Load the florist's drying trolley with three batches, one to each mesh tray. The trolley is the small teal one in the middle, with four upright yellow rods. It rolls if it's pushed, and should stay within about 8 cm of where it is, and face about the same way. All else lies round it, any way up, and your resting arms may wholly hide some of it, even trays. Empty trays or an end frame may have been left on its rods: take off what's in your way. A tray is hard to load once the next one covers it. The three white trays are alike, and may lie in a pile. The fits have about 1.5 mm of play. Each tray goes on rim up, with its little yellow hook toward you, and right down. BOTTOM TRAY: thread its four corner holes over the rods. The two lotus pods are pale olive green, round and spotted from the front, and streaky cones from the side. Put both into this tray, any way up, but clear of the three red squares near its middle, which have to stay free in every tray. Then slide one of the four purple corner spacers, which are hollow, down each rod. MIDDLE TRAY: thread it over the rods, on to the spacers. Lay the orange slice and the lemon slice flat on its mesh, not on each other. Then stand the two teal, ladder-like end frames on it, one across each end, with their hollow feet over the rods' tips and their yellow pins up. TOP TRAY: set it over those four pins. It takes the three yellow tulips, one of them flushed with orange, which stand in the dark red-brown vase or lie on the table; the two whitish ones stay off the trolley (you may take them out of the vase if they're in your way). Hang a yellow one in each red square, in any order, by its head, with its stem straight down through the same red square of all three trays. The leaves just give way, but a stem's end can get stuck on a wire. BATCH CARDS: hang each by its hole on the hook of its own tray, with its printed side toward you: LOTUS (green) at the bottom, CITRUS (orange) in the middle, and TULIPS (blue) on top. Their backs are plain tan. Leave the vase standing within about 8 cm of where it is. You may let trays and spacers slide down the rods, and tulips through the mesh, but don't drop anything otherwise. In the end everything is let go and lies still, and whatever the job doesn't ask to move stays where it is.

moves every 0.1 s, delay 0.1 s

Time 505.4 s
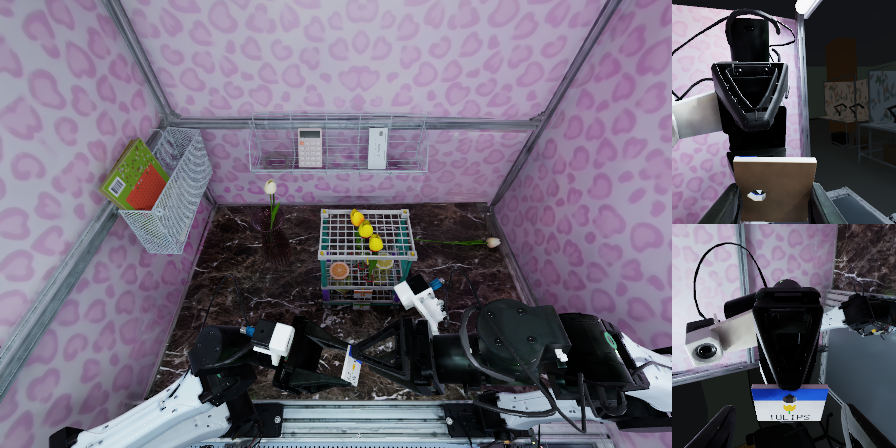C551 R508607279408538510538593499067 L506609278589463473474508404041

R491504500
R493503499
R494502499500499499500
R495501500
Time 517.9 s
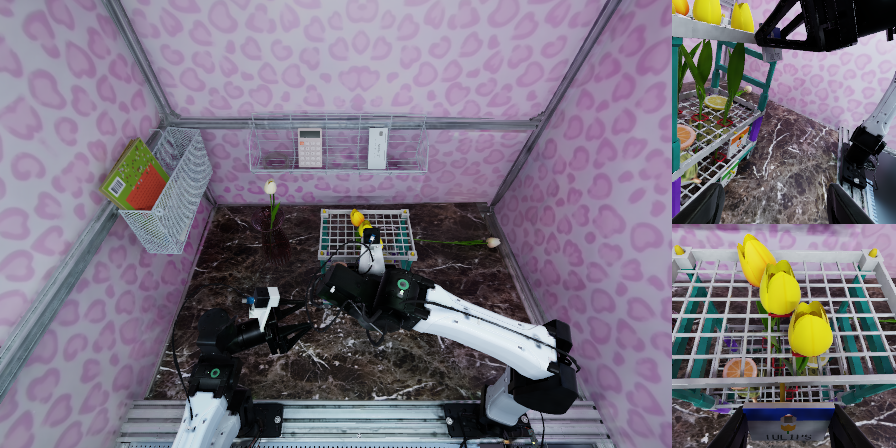C551 R518643339506555583600496496049 L483660318593503536535472410064

R498500500
hold
hold
hold
hold
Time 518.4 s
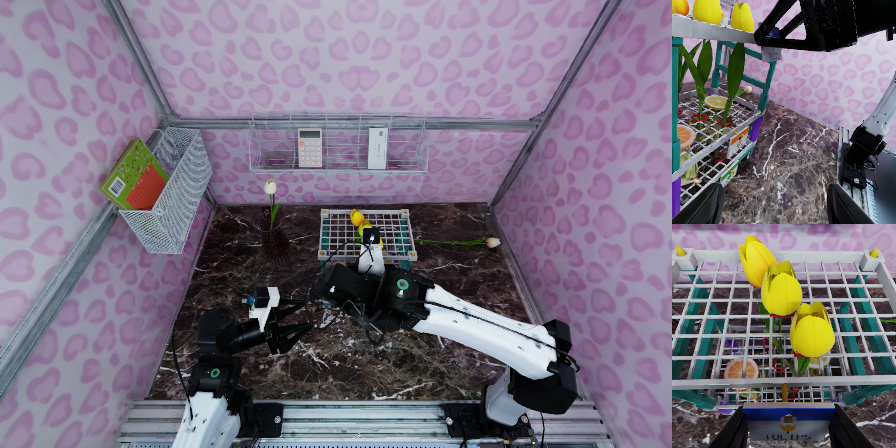C551 R518643339506555583600497496049 L483660318593503536535472410064

hold
R499501501499501500500
R498502503
R499504502
R502506501499501498500
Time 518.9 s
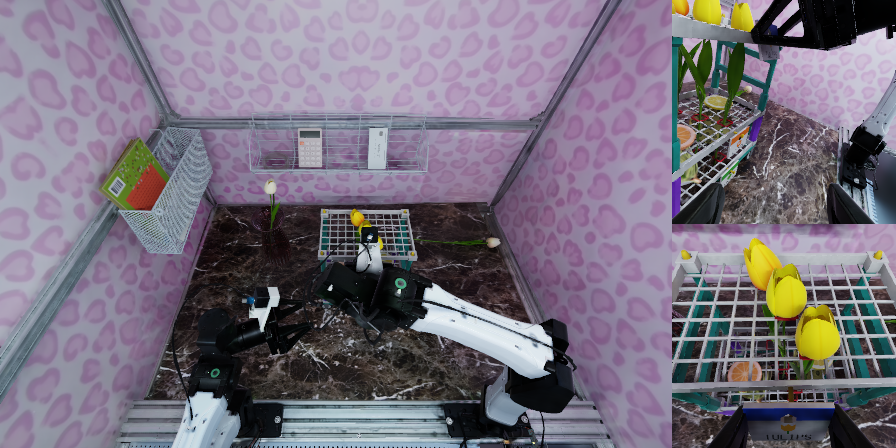C551 R517643340505555583600497496049 L483660318593503536535472410064

R502505501
R502507501
R503507502499501498500
R503507503499502498500
R503507505499502498500
R503507506499502498500
R503506506499503498500
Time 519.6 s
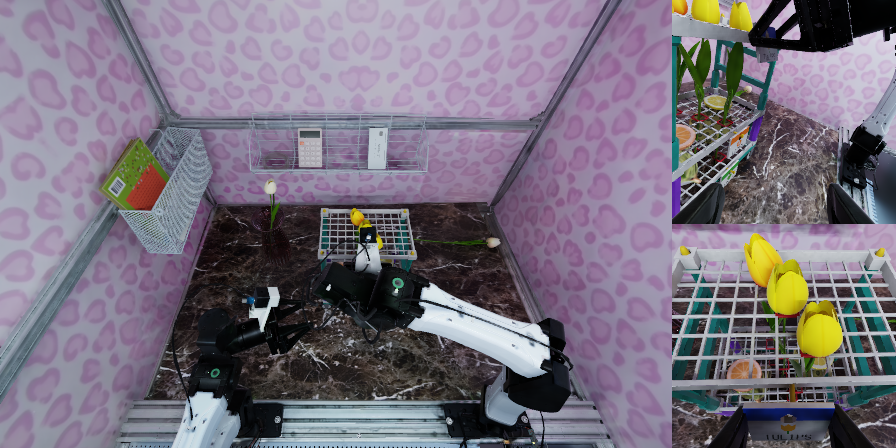C551 R516644340506555583600496495049 L483660318593503536535472410064

R503506507499503498500
R503506507499503498500
R504506506499502498500
R504507505
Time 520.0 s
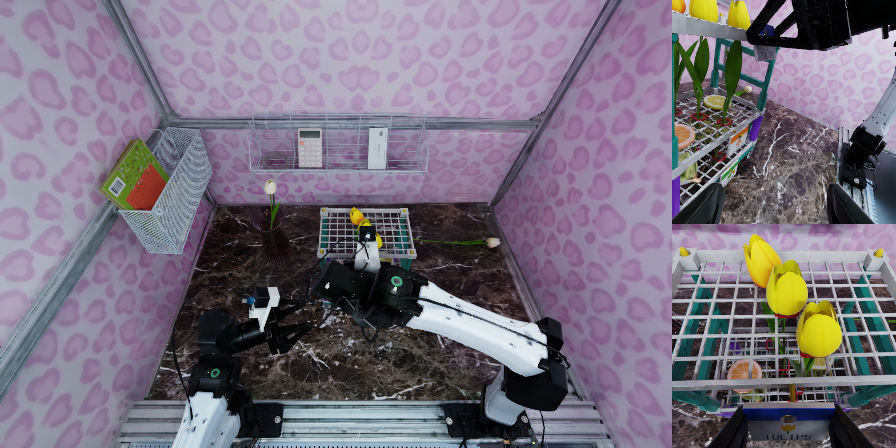C551 R516643341506555583600496495049 L483660318593503536535472410064

R504507504
R504507504
R504507505
R504507504
R503507503
R501506501
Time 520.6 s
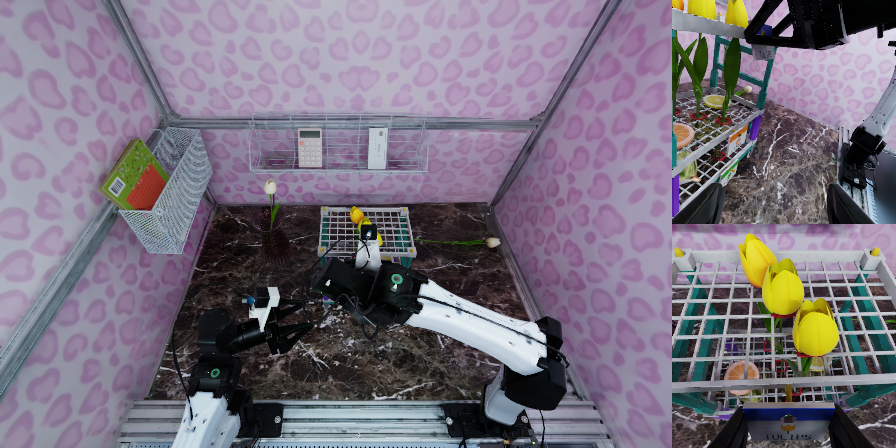C551 R517644342508556583600496493049 L483660318593503536535472410064

R499501497
R499497496
R499497496
R500497497
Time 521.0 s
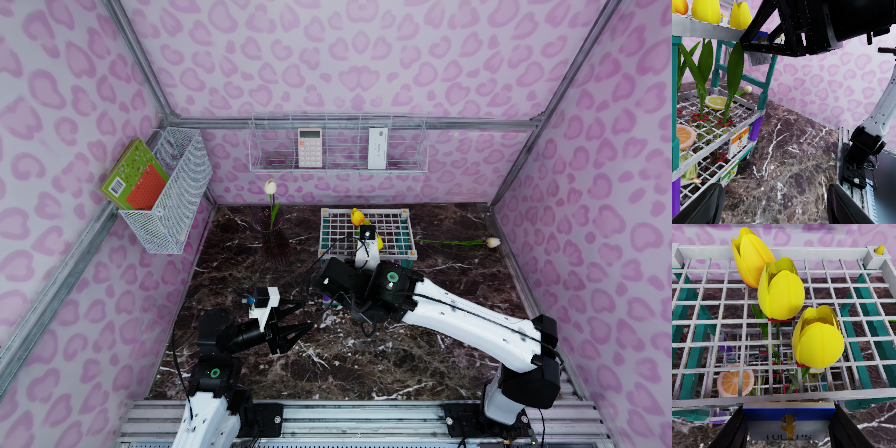C551 R518646343510556582600494492049 L483660318593503536535472410064

R500497497
R500497498
R501497498
R501497498
R501498498
R501498498
R502498499
R501498499
R501498500
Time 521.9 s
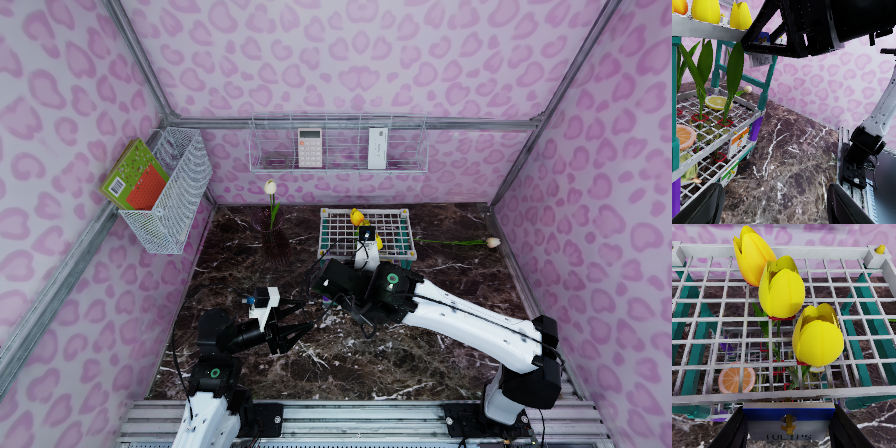C551 R517646342509556582600494493049 L483660318593503536535472410064

R501498500
R501498500
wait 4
R500499501500501501515
R500499501500501501515
R500499501500501501511
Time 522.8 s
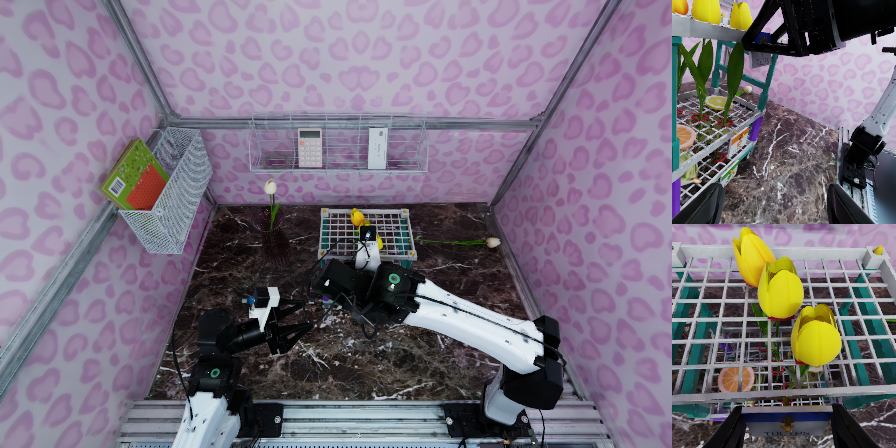C551 R518645342509556582600494493057 L483660318593503536535472410064

hold
hold
hold
R501498496500500499500
